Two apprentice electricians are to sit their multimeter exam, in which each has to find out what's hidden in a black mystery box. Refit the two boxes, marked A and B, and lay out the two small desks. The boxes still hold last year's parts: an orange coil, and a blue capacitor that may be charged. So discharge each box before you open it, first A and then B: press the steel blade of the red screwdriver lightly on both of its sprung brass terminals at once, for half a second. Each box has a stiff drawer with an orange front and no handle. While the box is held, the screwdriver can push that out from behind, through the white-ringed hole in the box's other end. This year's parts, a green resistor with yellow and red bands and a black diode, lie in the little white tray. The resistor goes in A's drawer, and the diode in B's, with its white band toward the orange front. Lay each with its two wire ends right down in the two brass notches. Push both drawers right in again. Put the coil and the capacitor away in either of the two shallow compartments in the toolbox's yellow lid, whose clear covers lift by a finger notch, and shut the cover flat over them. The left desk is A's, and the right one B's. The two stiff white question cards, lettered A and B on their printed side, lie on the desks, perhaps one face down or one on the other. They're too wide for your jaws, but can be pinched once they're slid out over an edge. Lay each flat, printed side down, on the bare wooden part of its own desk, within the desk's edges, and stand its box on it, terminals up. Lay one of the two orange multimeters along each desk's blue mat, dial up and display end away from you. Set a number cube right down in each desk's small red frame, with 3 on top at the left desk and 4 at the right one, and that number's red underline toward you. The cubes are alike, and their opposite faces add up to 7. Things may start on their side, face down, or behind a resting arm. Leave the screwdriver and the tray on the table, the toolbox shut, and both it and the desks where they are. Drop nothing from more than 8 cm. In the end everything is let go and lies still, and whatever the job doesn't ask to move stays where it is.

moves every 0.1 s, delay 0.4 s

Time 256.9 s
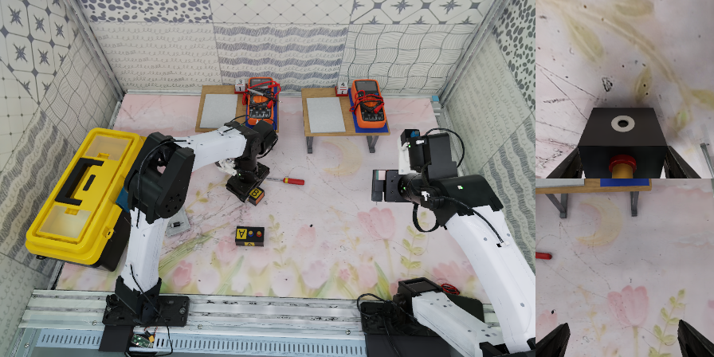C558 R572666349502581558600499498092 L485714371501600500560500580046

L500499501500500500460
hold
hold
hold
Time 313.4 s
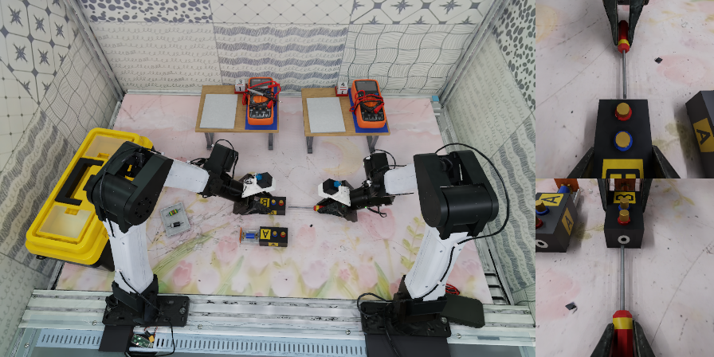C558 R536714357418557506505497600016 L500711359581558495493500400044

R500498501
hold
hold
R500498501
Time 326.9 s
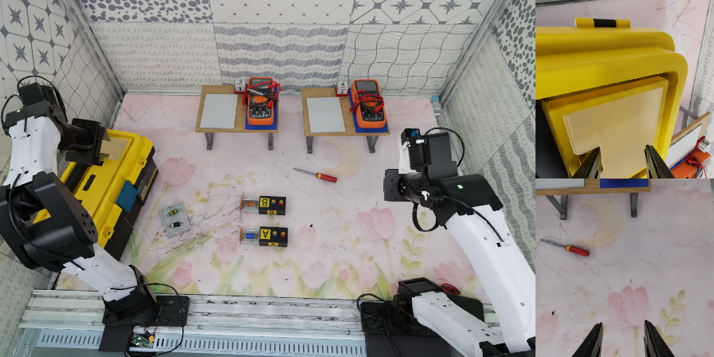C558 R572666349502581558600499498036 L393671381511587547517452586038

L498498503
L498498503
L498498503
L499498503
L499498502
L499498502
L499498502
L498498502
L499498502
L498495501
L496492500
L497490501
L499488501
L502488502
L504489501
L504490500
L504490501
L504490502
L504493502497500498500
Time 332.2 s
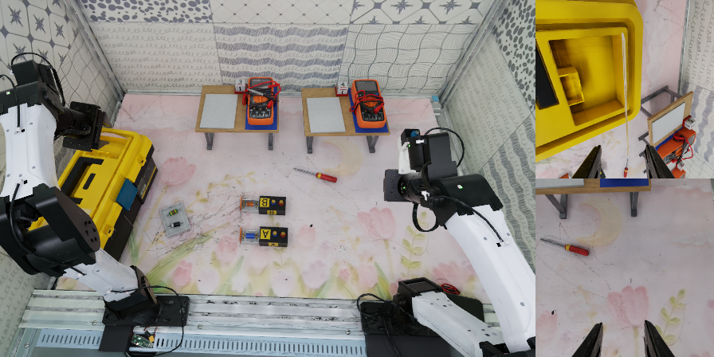C558 R572666349502581558600499498036 L401657380513586548518450584038

L500497531
L500499529
L501502528
L500504521
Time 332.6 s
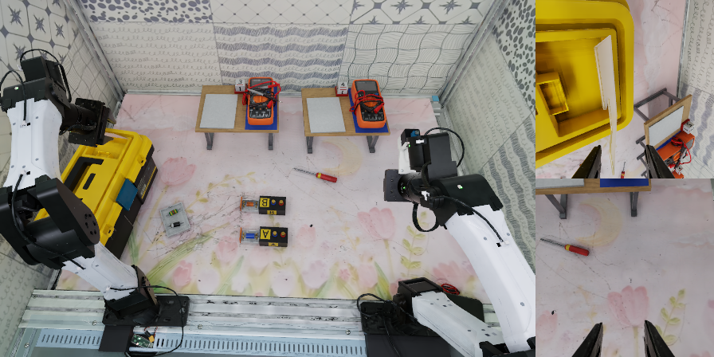C558 R572666349502581558600499498036 L402657386513586549518449584038

L499505513
L498504507
L497503506
L497503506
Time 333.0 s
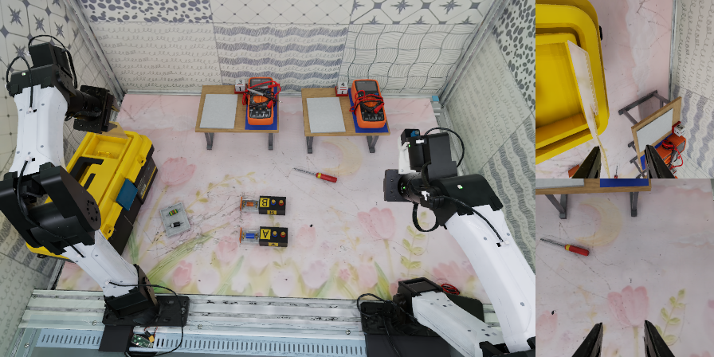C558 R572666349502581558600499498036 L403656394513586550519449584038

L498503506
L499503504
L499502502
hold
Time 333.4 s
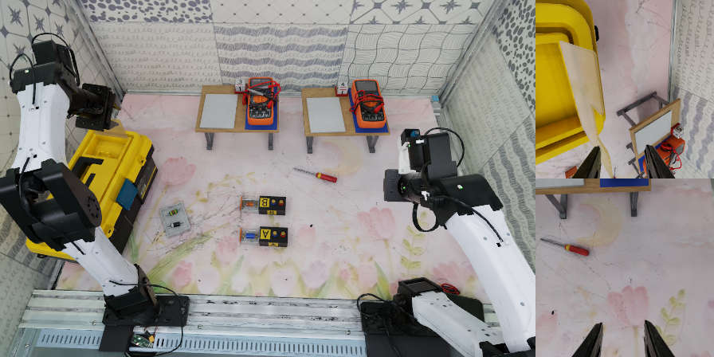C558 R572666349502581558600499498036 L403657395512586549517449585038

hold
hold
L497491492
L495483484
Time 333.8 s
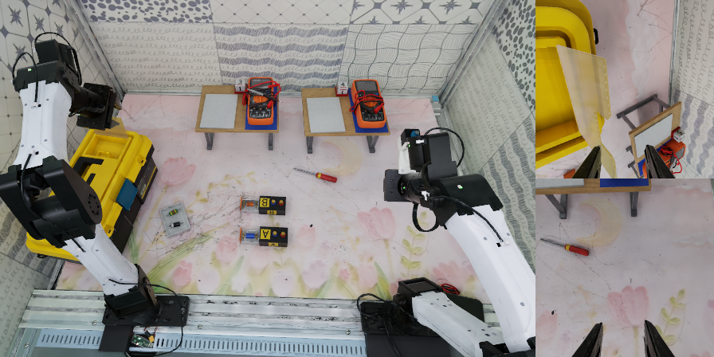C558 R572666349502581558600499498036 L403658395511587548517450585038

L494475475
L494468469
L496462461
L500458456502503501500
L522481455499520506485
L543505456496536511485
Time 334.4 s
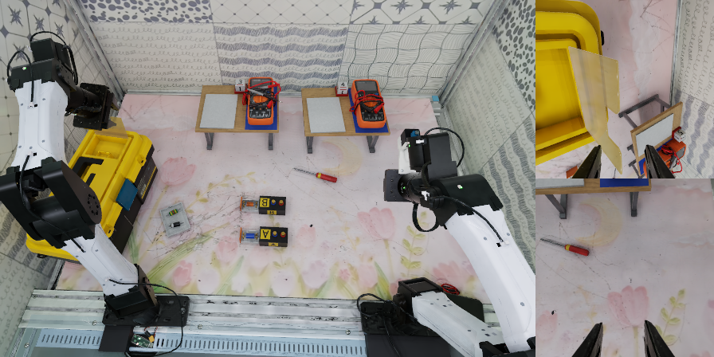C558 R572666349502581558600499498036 L401655392511588547516452586038

L560529458494551515492
L567541462493559517500
L563542465496561518500
L558539468500562519500
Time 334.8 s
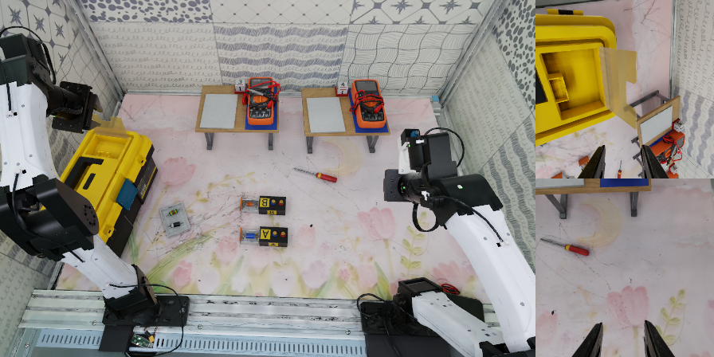C558 R572666349502581558600499498036 L402647380510588547527452583024

L555537470503563519500
L554536472504563518500
L552536473505563517500
L552537474505562516500
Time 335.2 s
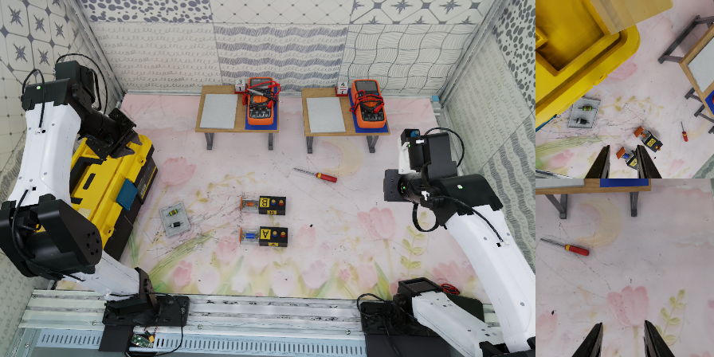C558 R572666349502581558600499498036 L427663366522594525582468548024

L551538474505562515500
L551537475505562514500
L550538475505562513500
L550541476504562512500
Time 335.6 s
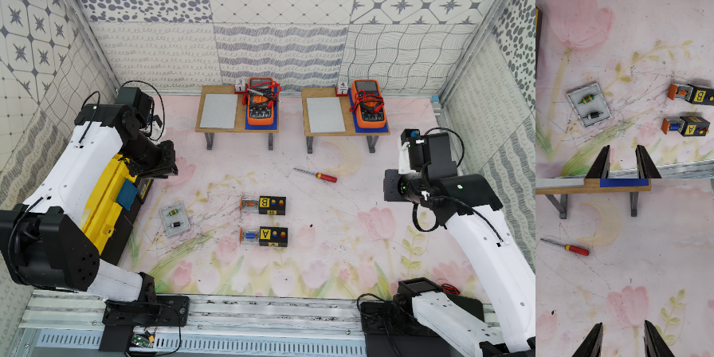C558 R572666349502581558600499498036 L446676356519597511598482487024

L550544476502561512500
L550544476502561512500
L545539479502555510500
L538535481502550508500
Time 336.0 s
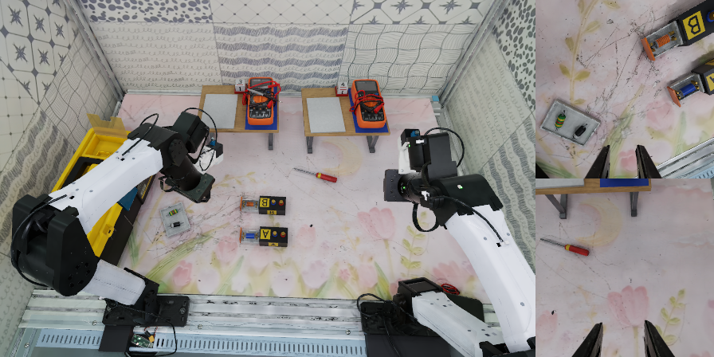C558 R572666349502581558600499498036 L465688346512599504570494429024

L528527485501541507500
L523522488501535506500
L514512493501523503500
L507504498501513501500
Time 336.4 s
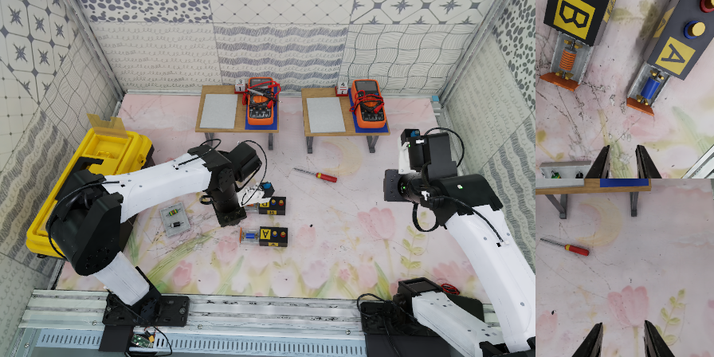C558 R572666349502581558600499498036 L481700339502600500521500402024

L501499501501506500500
L500498501500503500500
hold
hold
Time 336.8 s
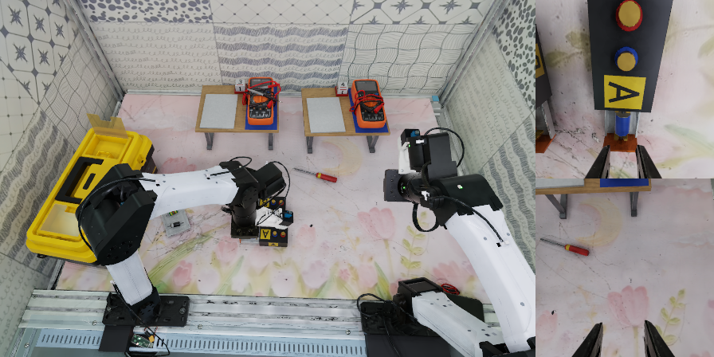C558 R572666349502581558600499498036 L485705336499600501498501400024

L498500498
L498500498
L498500498
L498500497
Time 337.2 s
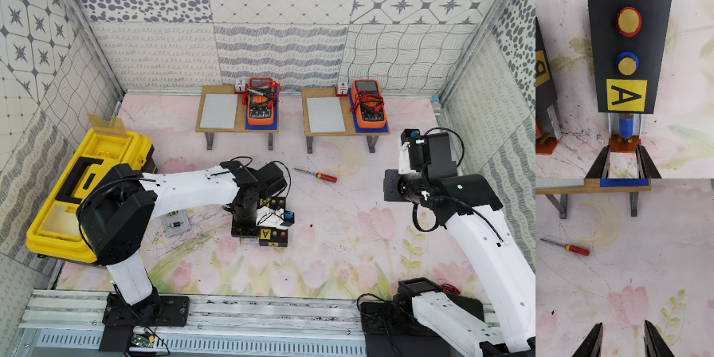C558 R572666349502581558600499498036 L486705337499600502496502400024

L499500497
L499500498
hold
hold
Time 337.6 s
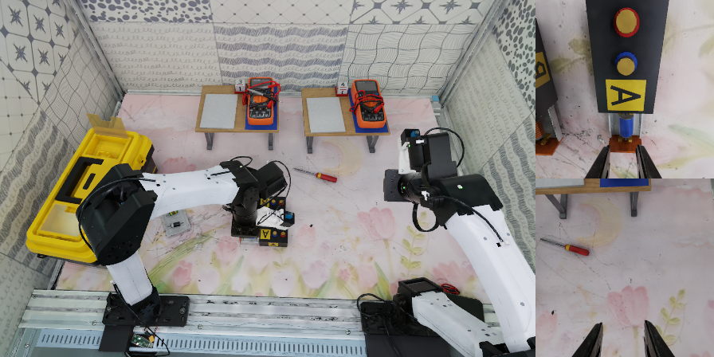C558 R572666349502581558600499498036 L486705337499600502496502400024

hold
hold
hold
L502510502
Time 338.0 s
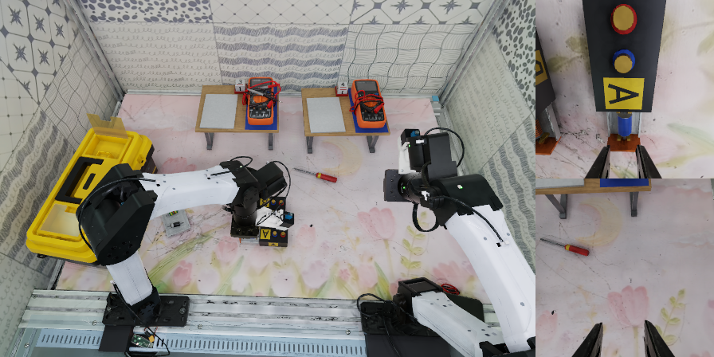C558 R572666349502581558600499498036 L485705336498600502496502400024

L504519504499501500500
L503525504
L502527503
L500519502
L501511502
L501507502
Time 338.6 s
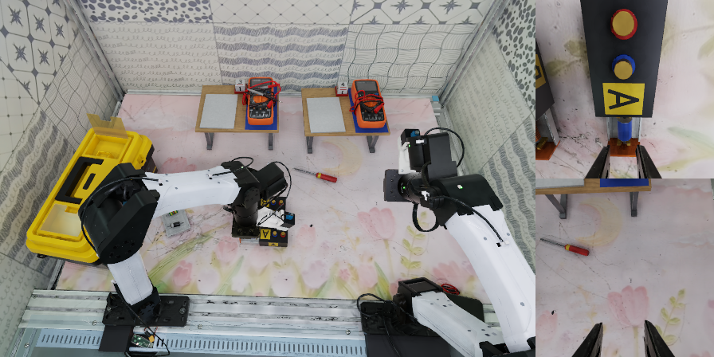C558 R572666349502581558600499498036 L487708337498600500495500400024

L500506501
L499506500
L498506499
L498506499
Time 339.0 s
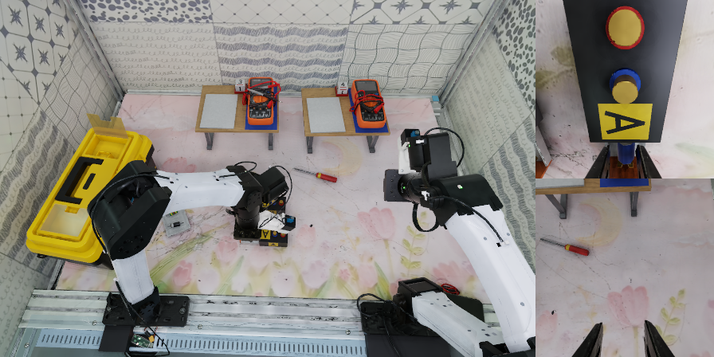C558 R572666349502581558600499498036 L487711337499600501495500400024

L498504499
L499502500
hold
L500500500500500500476
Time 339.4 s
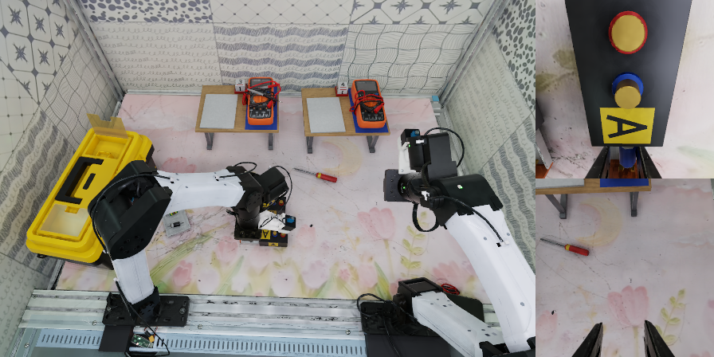C558 R572666349502581558600499498036 L487712337499600501494500400024

L500500500500500500476
L500500500500500500487
L500500500500500500487
L500500500500500500487
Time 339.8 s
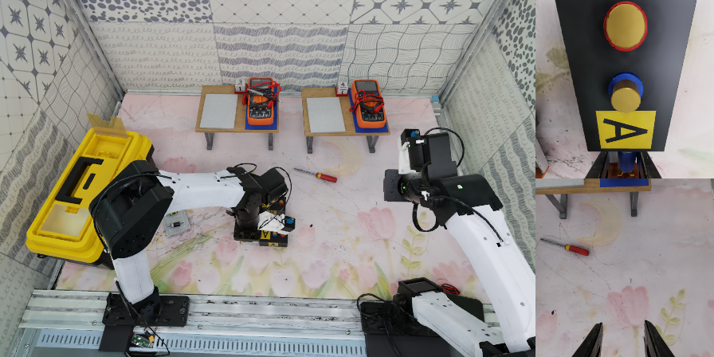C558 R572666349502581558600499498036 L487712337499600500494500400014

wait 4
L500493499
L501486499
L501478499
L502469499
L494457504501491498490
L485448507502482497490
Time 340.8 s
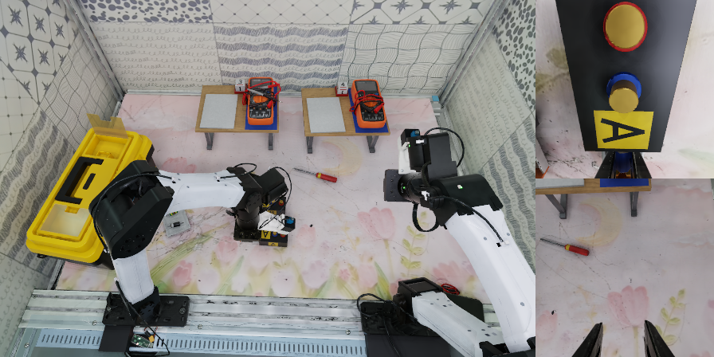C558 R572666349502581558600499498036 L486712337498600500494500400014

L469448512502465495490
L457454515501450494490
L449461515500441494490
L447467512499437494490
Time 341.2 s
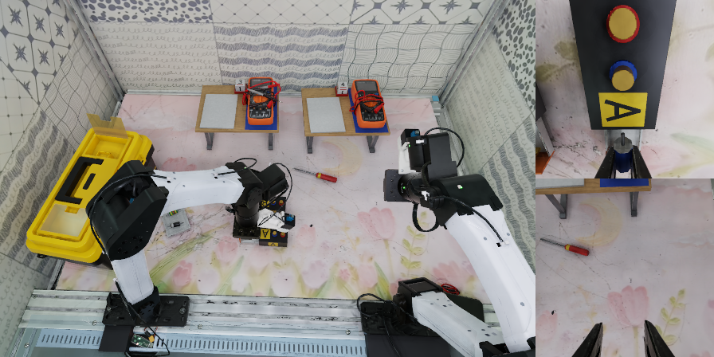C558 R572666349502581558600499498036 L485705337498600499499499400014

L447470509498436493490
L448470509498436493490
L448469510498436492490
L449469511498436491490
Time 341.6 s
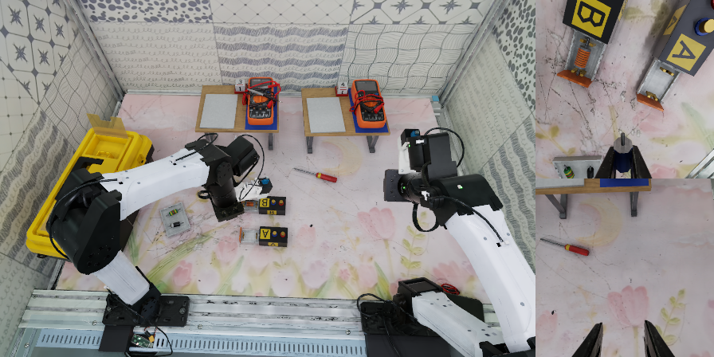C558 R572666349502581558600499498036 L470692345505600503550500414014

L450467513500436491490
L452463516501436491490
L452461517503436490490
L451462517503436490490
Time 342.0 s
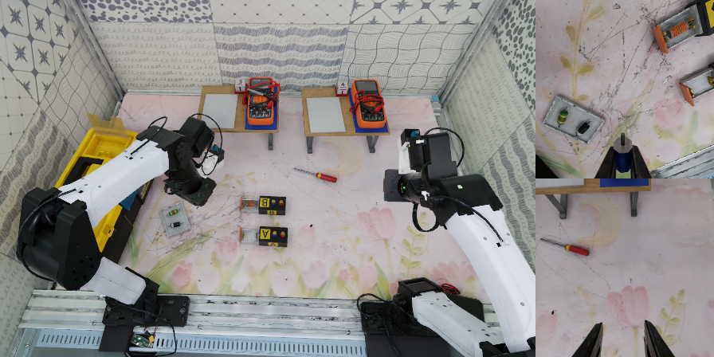C558 R572666349502581558600499498036 L449685351509599505595493471014

L451463515503436489490
L451462516503437489490
L451463517503437488490
L450466518502437488490
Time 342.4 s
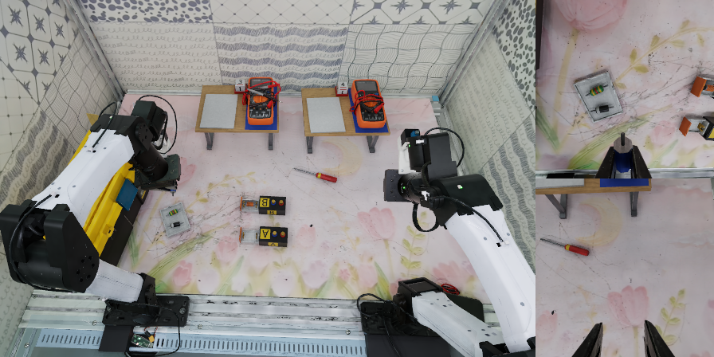C558 R572666349502581558600499498036 L434678357512599511595486528014

L448475526501437487490
L446481533502438486490
L454493540502450489490
L462501543502462491490
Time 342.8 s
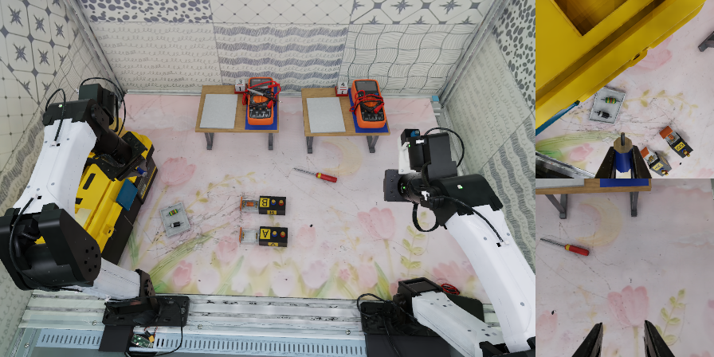C558 R572666349502581558600499498036 L417667363511597522557476579014

L477504539503477495490
L485504534504486498490
L492498521504492500490
L494492513504495501490
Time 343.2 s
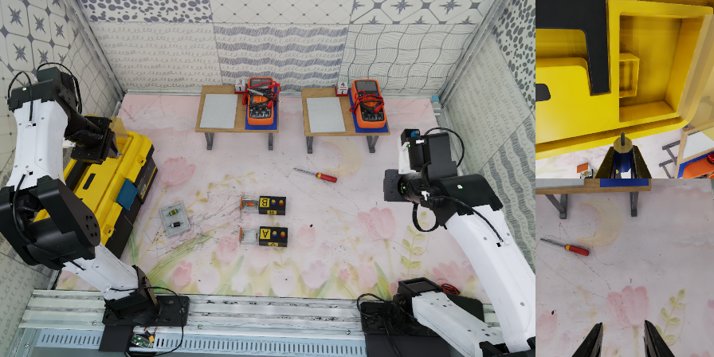C558 R572666349502581558600499498036 L401666374509596526506474596014

L496489509504496502490
L497490506504497502490
L497491506503498502490
L498492505503498502490
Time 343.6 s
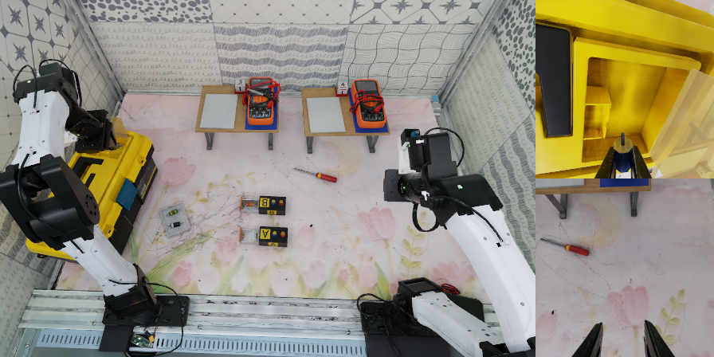C558 R572666349502581558600499498036 L399670381509596527495474596014

L498492504503499502490
L498495503
L498496501
L499496501
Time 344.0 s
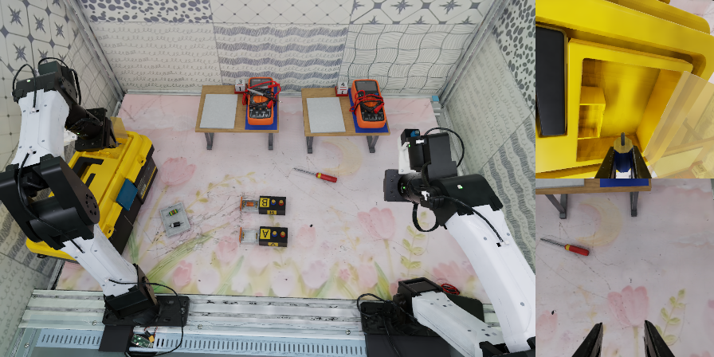C558 R572666349502581558600499498036 L398668382508595529494472596014

L500497500
L500498499
L499498499
L499498499
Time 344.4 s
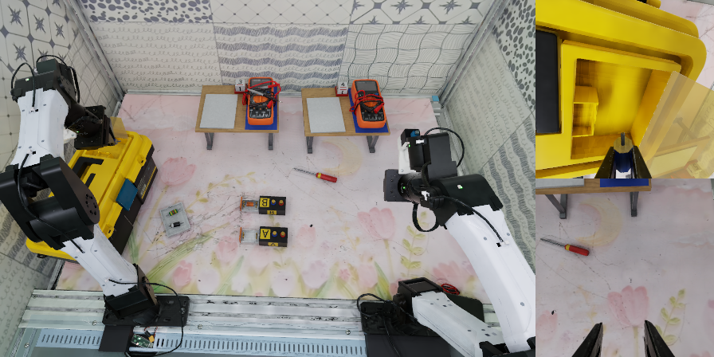C558 R572666349502581558600499498036 L398668383508595530493471595014

L500498499
L500498499
hold
L500498499
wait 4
L500508500
L500516500
L501522500
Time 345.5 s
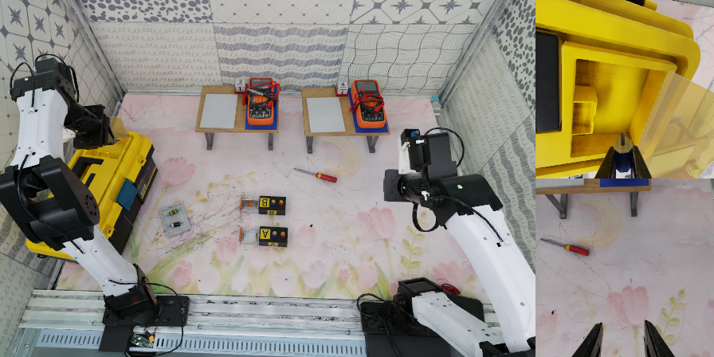C558 R572666349502581558600499498036 L398667383507595531493470595014

L501524500
L500521501
L499516502
L500511501
L500507501
L500505500499500500514
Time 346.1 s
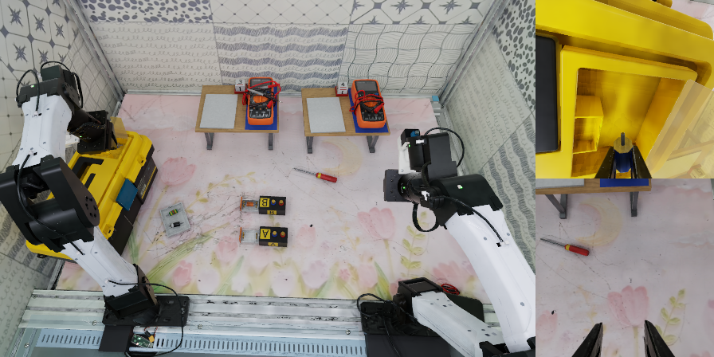C558 R572666349502581558600499498036 L398673382507595530493471595014

L500506498499500500506
L501506498
L501506498
L501505498
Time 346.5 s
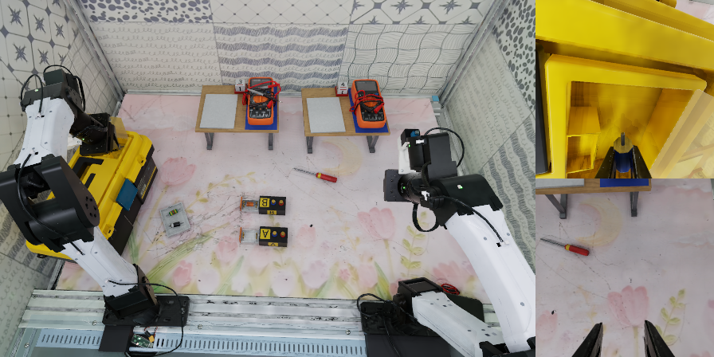C558 R572666349502581558600499498036 L398674383507595531493469595014

L501504498
L501503498
L501503498
L501502497
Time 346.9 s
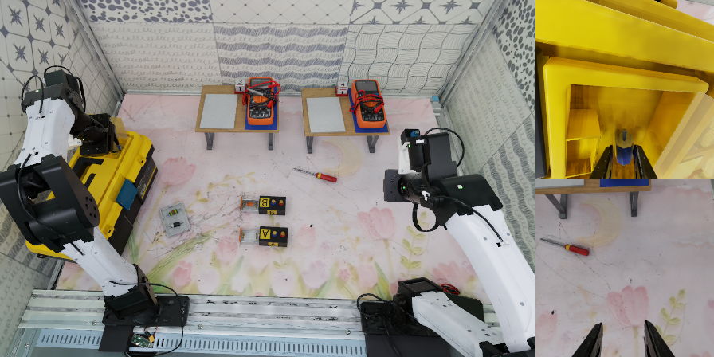C558 R572666349502581558600499498036 L398675383507595531493469595020

L501502497
L501502497
L501502497
L501502498
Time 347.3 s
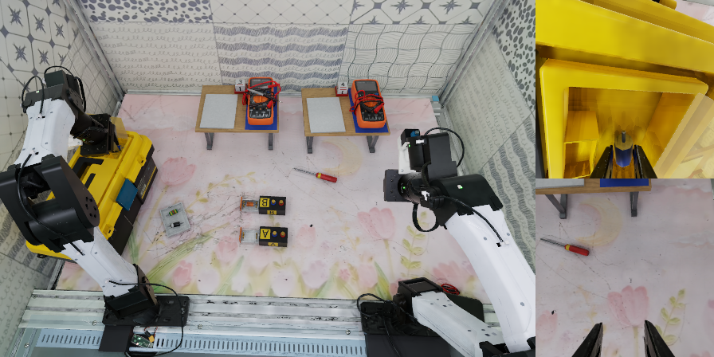C558 R572666349502581558600499498036 L398675383507595531493469595019

L501502498
hold
L500502499
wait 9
L499490495
L498479491
L498469487
L498461486
L510469471501505502505
L523477457502511503505
L541493456503529507500
L551504466503544511500
L555514488504557513500
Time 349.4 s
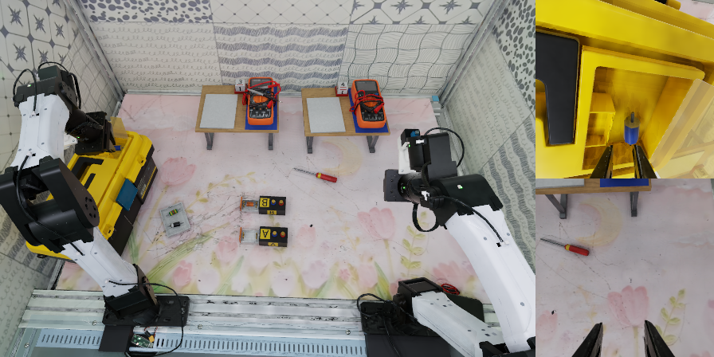C558 R572666349502581558600499498036 L398669378508596527493473596020

L552519502504562514500
L547518511507564514500
L546517514508565513500
L547517514509565512500
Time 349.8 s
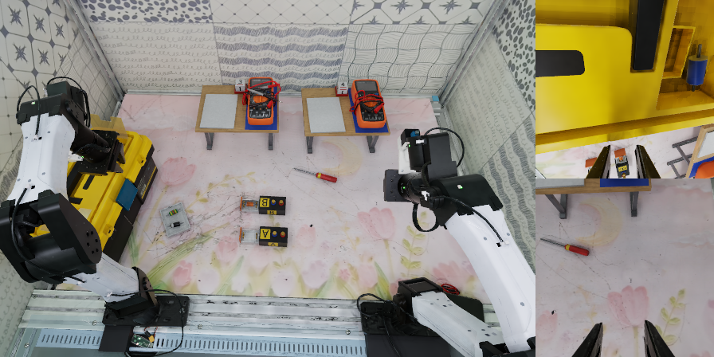C558 R572666349502581558600499498036 L414671361512598519529479593023

L547519515509565511500
L549522515508565510500
L550523516507565509500
L551523516507566508500
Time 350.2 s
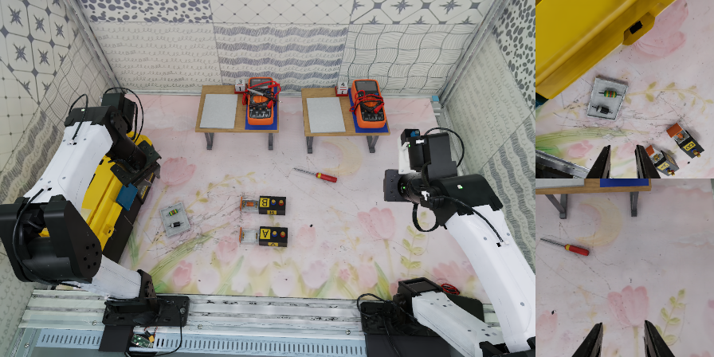C558 R572666349502581558600499498036 L431678359512599511582484555023

L552523516507566507500
L553523516507566506500
L554521516507566504500
L556519518507566503500
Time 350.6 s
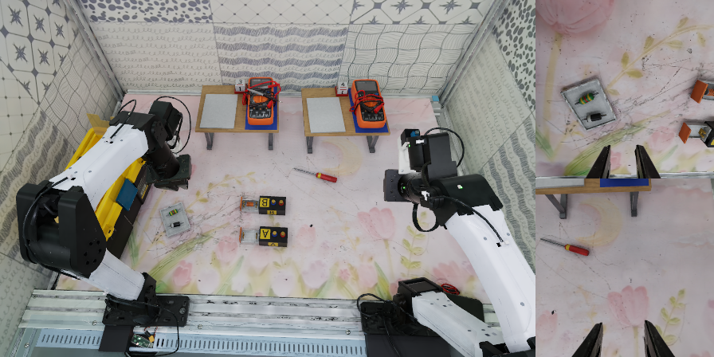C558 R572666349502581558600499498036 L447687358508600503599492492023

L558516521508566501500
L558516520507564500500
L557516518506562500500
L549513516505553499500
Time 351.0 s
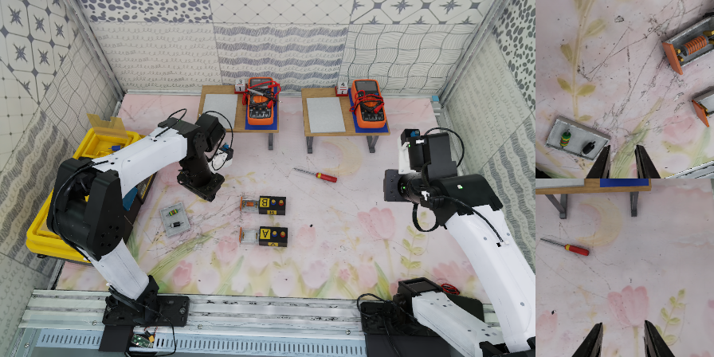C558 R572666349502581558600499498036 L462696356502600497573497432023

L543510515505545498500
L529504515505530497500
L520500514505518496500
L514497514505509496500
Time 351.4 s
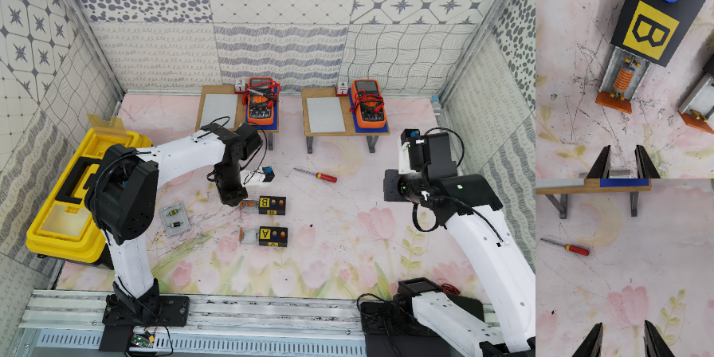C558 R572666349502581558600499498036 L478703357496600497520498402023

L513496513504505495500
L514496513504503495500
L514497512504502495500
L512498510503501495500
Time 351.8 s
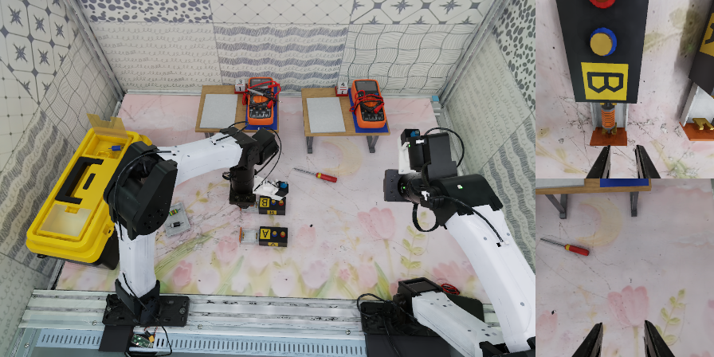C558 R572666349502581558600499498036 L482705357494600498496498400023

L508500505502500497500
L505501502
L504500500
L503500499
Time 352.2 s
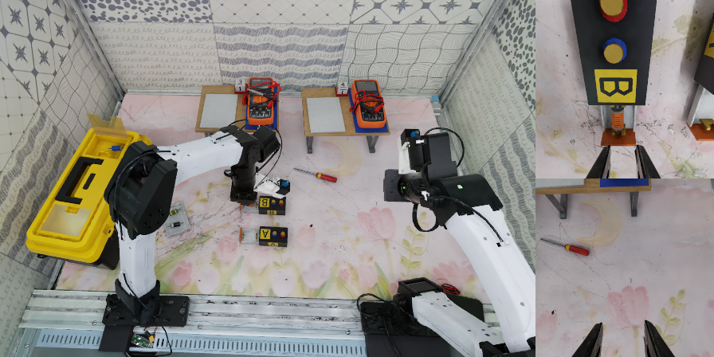C558 R572666349502581558600499498036 L484704360497600502494501400023

L502500499
hold
hold
hold
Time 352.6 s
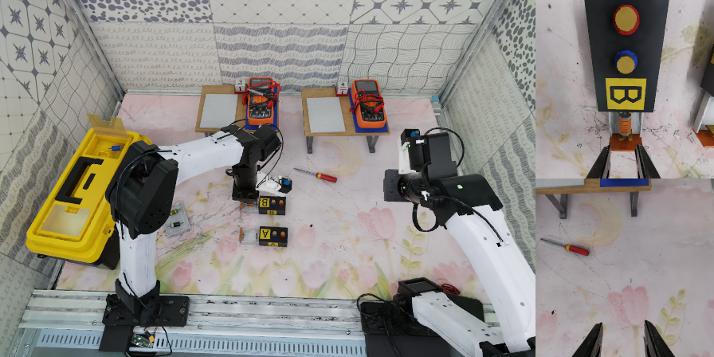C558 R572666349502581558600499498036 L485704361498600502494502400023

L499510501499500500500
L500520502498499500500
L499524501
L497525500
L496516498
L496510498
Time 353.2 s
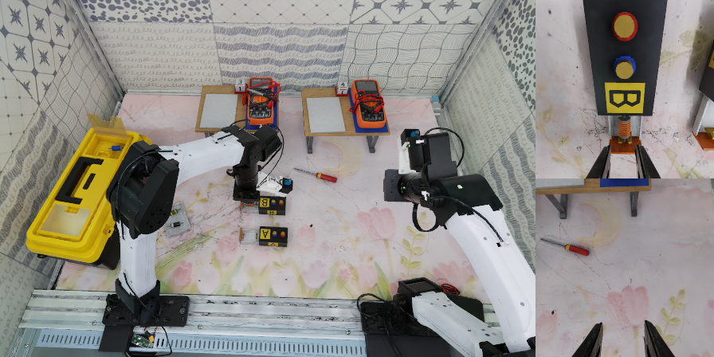C558 R572666349502581558600499498036 L486706361499600502494502400023

L496505499
L495505498
L494505497
L494505497
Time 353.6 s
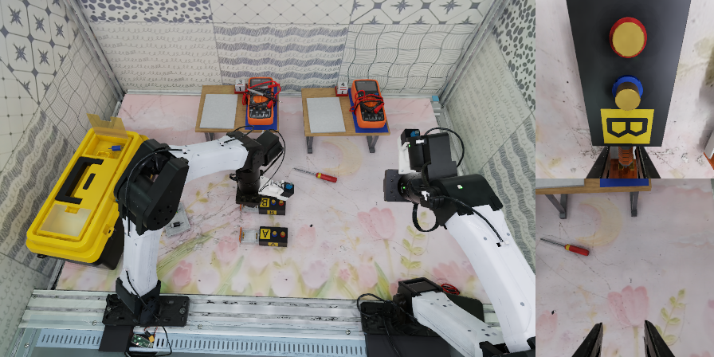C558 R572666349502581558600499498036 L487711361499600501494501400023

L494505496
L496503497
L497501499
hold
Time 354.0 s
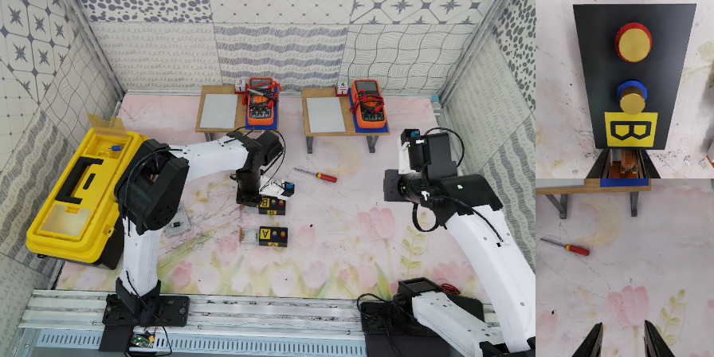C558 R572666349502581558600499498036 L487711361499600501494501400023

hold
L500499500500501500476
L500500500500501500476
L500499500500501500489
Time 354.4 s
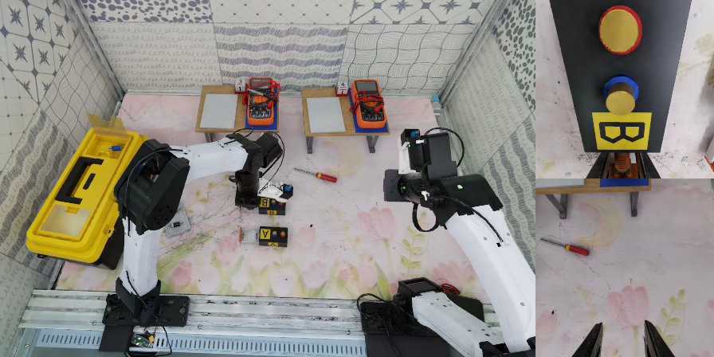C558 R572666349502581558600499498036 L486712360498600500494500400023

L500500500500500500490
L500500500500500500490
hold
hold
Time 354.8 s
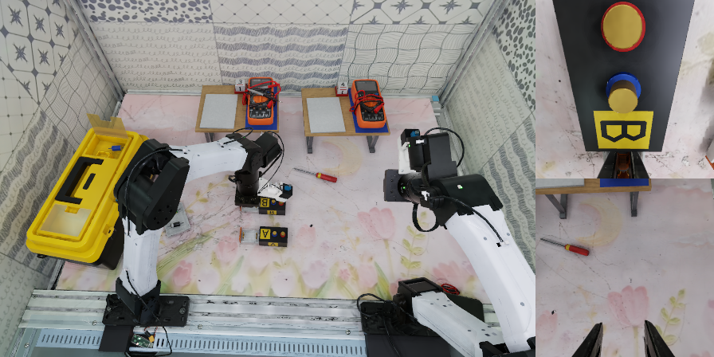C558 R572666349502581558600499498036 L486712361498600500494500400011

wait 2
L501493500
L501486499
L502476499500501500490
L503467500
L500447502501499499490
L496431502502496498490
L479421501503479496490
L462420499502462495490
L444437497500446495490
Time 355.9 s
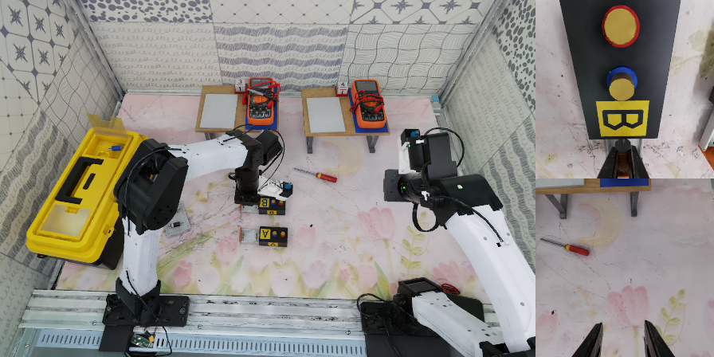C558 R572666349502581558600499498036 L486708361497600498494498400011

L439453498499437494490
L441467497499434493490
L443475496498433492490
L445477498499432492490
